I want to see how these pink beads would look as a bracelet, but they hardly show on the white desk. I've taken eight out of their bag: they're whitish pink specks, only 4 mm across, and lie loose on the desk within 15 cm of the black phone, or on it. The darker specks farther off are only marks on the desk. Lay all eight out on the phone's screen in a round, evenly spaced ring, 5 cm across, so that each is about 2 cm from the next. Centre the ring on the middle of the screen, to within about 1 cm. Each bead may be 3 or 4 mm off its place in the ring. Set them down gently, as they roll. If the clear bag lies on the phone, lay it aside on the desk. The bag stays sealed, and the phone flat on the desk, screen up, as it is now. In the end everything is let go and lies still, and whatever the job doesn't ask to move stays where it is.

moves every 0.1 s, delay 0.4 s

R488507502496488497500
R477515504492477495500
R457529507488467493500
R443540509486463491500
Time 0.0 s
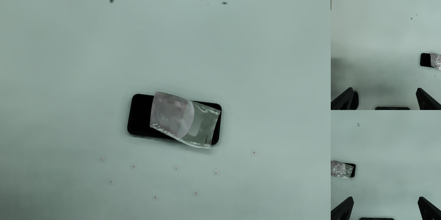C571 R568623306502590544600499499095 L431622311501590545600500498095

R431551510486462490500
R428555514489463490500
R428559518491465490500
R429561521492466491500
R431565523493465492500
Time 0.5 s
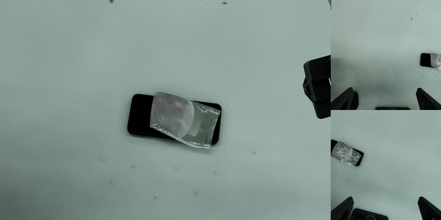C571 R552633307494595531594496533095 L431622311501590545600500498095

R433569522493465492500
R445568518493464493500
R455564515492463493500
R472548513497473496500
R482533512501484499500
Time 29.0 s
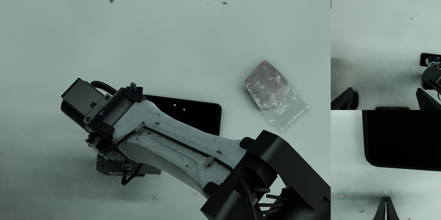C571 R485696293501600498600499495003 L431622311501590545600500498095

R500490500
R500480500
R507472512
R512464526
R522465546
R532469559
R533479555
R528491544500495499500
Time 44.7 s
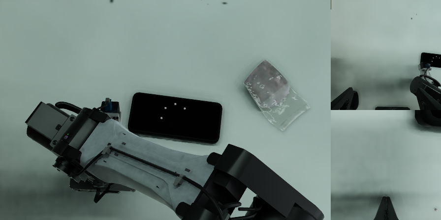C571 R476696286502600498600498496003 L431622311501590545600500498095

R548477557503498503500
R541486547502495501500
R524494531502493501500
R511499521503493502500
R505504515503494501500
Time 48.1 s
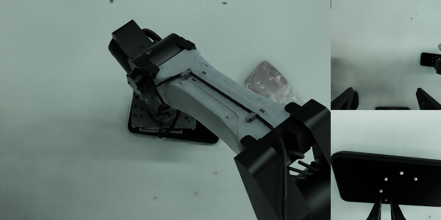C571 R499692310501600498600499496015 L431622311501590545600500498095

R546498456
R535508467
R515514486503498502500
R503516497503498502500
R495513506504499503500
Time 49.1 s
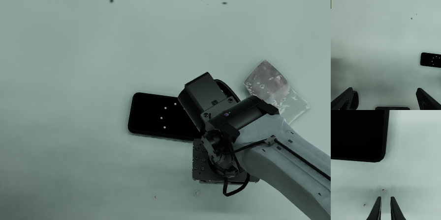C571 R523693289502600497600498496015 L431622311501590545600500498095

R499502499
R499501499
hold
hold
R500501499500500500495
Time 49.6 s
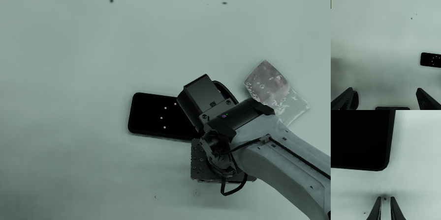C571 R522696290501600498600499496015 L431622311501590545600500498095

R500501499500500500495
R500501499500500500495
R500500500500500501495
R500500500500500501495
hold
hold
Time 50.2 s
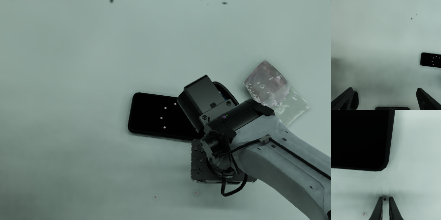C571 R522696290501600498600499496011 L431622311501590545600500498095

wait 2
R499490500
R499480500
R494471511
R488464526
R479467545
R477477551
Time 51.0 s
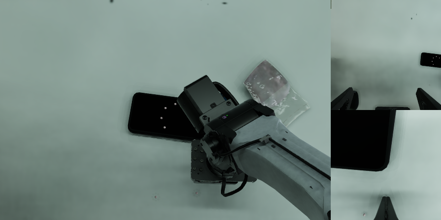C571 R522696290501600498600499496002 L431622311501590545600500498095

R481491544497501498500
R485497536497501497500
R491502523498501498500
R495506516
R498508510
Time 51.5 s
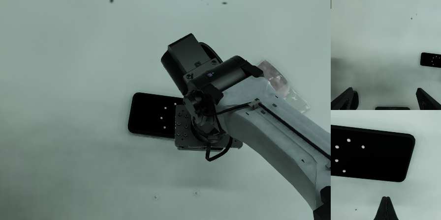C571 R514686304498600500600502497002 L431622311501590545600500498095

R498508511
R496506513
R496504514
R496501513
R496500513
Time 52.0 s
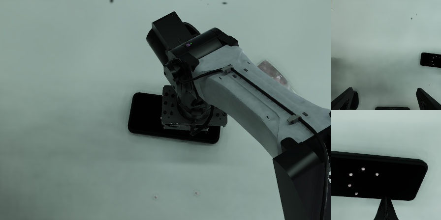C571 R511690310501600496600499496002 L431622311501590545600500498095

R497498511
R497497511
R498497509
R498497509
R498497509
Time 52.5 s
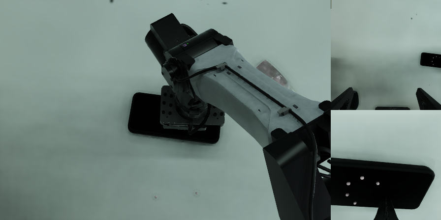C571 R510692311501600496600499496002 L431622311501590545600500498095

R498497509
R499498507
R500499504
R501500501
hold
hold
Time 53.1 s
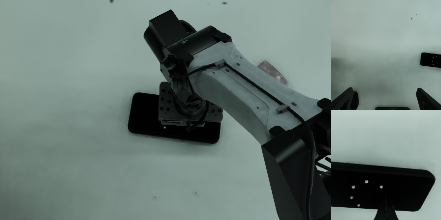C571 R509692313500600498600500496002 L431622311501590545600500498095

hold
R502499501
R502499501
R502499501
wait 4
R500500499499499500514
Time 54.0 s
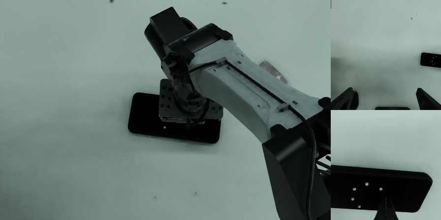C571 R510692314500600499600500495002 L431622311501590545600500498095

R500500499499499500514
R500500499500500500509
hold
hold
hold
R500493499
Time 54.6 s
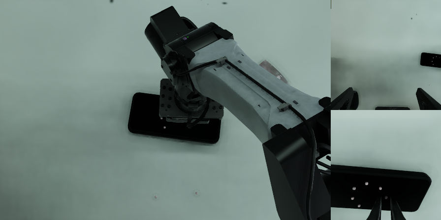C571 R510692314500600498600500496015 L431622311501590545600500498095

R500486499
R500482485
R500479472
R503481452
R502485436
R502493432
R501500436
R500508452502503501500
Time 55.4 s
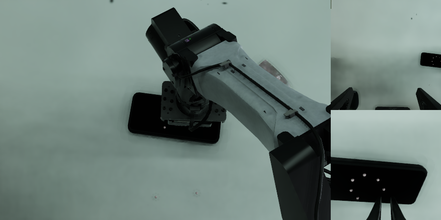C571 R511690312501600498600499496015 L431622311501590545600500498095

R499513464502503502500
R497516483503504502500
R497517493503504503500
R495514501504503503500
R495514502503502503500
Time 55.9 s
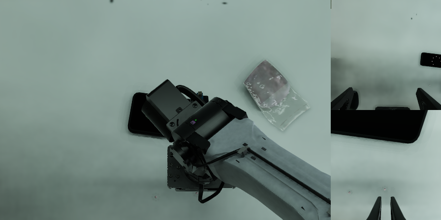C571 R514688284503600496600497499015 L431622311501590545600500498095

R496512501502501502500
R497510500
R498507499
R499505498
R500504497
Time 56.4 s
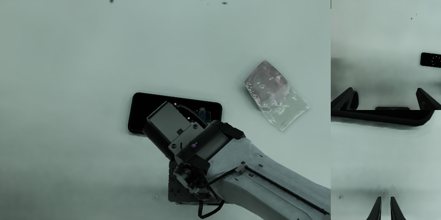C571 R514694281502600498600498496015 L431622311501590545600500498095

R500504496
R500503496
R501503496
R500503496
R500502497
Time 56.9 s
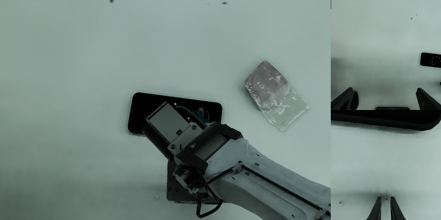C571 R513695282501600499600499496015 L431622311501590545600500498095

hold
hold
hold
hold
R500499500500500500495
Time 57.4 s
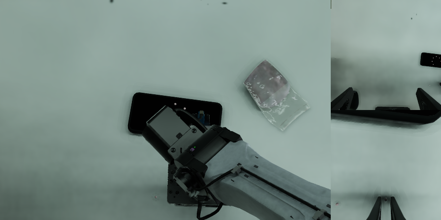C571 R513696281501600498600499496015 L431622311501590545600500498095

R500499500500500500495
R500499500500500500495
R500499500500500500495
R500499500500500500495
hold
hold
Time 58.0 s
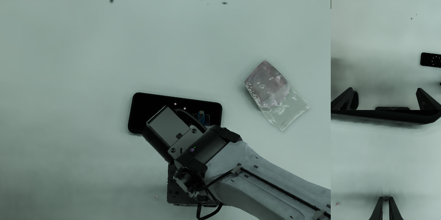C571 R513696281501600498600499496010 L431622311501590545600500498095

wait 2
R500489500
R500479500
R497471515
R493466531
R491471551
R495482561
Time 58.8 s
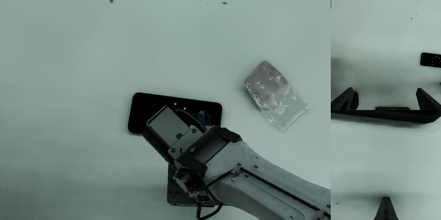C571 R513696280501600498600498496003 L431622311501590545600500498095

R498495555497498498500
R499501546497497498500
R500506529498496499500
R500510520499496499500
R500512513499497499500
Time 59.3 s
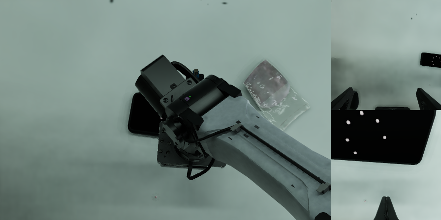C571 R509685297499600500600501493003 L431622311501590545600500498095

R499512513
R498510514
R499508515
R499506515502499502500
R499505514
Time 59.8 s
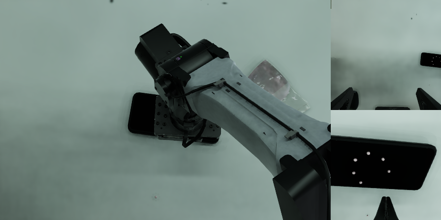C571 R508689305502600497600498495003 L431622311501590545600500498095

R499504512
R498502511
R498501510
R498501509
R498501509
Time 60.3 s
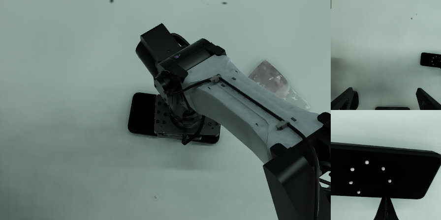C571 R508691307502600496600498495003 L431622311501590545600500498095

R499501508
R499501505
R499500502
hold
hold
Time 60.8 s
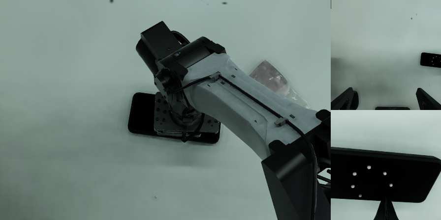C571 R508692309501600497600499496003 L431622311501590545600500498095

hold
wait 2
R500500499500500499514
R501500500500500499514
R501500500500500499509
hold
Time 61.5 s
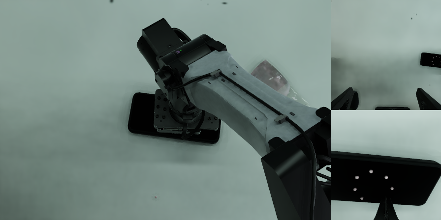C571 R508692310500600498600500496003 L431622311501590545600500498095

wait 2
R502493499
R502485499
R496482487
R490481473
R482484453
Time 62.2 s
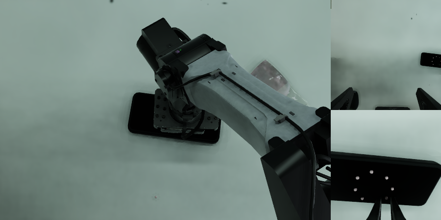C571 R508692310500600498600500496015 L431622311501590545600500498095

R477487438
R477494434
R479501438501505500500
R484508452501506501500
R487512464502507501500
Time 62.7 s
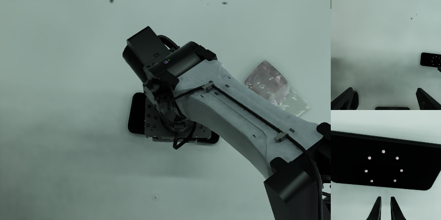C571 R503688302501600498600499499015 L431622311501590545600500498095

R492514482502506502500
R496516493502505503500
R499516498502504503500
R500516499501503502500
R500514498
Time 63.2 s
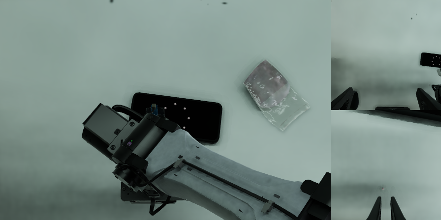C571 R496690281504600496600496501015 L431622311501590545600500498095

R501512498
R502509497
R503506496
R503505496
R504505496
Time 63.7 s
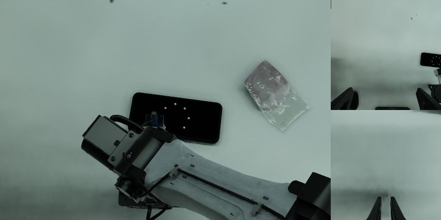C571 R495694280501600498600499497015 L431622311501590545600500498095

R504505495
R504504496
R502502497
hold
hold
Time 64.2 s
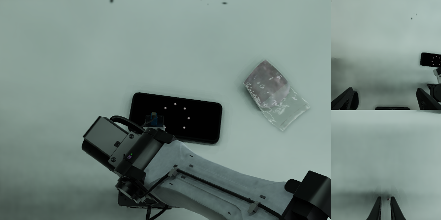C571 R495696280500600499600500497015 L431622311501590545600500498095

hold
R500500499500500500495
R500500499500500500495
R500500499500500500495
R501500499500500500495
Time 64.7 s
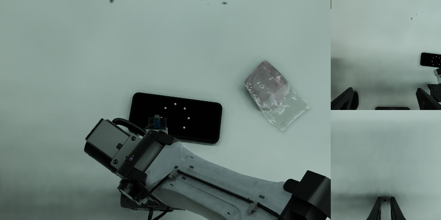C571 R495696279501600498600499496015 L431622311501590545600500498095

R501500499500499500495
hold
hold
hold
hold
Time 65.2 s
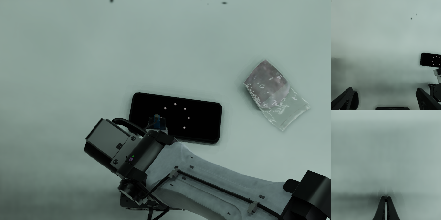C571 R495696279501600498600499495004 L431622311501590545600500498095

R500490499
R500480499
R504471513
R506464529
R509465552
R516470567
R517483561
R516495549499496498500
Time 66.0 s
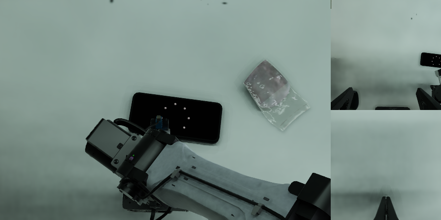C571 R497694279503600496600497496003 L431622311501590545600500498095

R511504530498495498500
R506507520499495498500
R503507515500496499500
R501507515
R499506516502498501500
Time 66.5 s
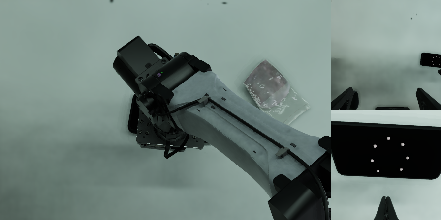C571 R502687302500600499600500492003 L431622311501590545600500498095

R499504517503499501500
R498503516503499501500
R498502514503500501500
R498500513
R499499512
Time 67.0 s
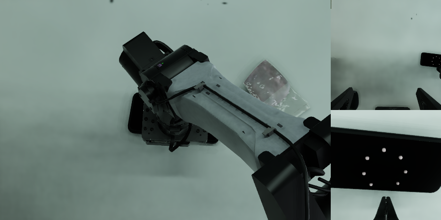C571 R504691304502600495600498496003 L431622311501590545600500498095

R499498511
R499498510
R500498510
R499498509
R499497508
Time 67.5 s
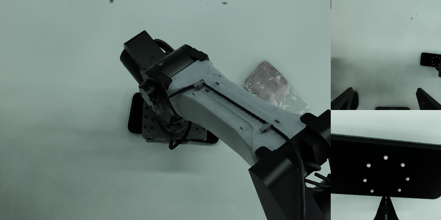C571 R503692305501600496600499496003 L431622311501590545600500498095

R499498504
R500499502
hold
hold
R500500500500500500513
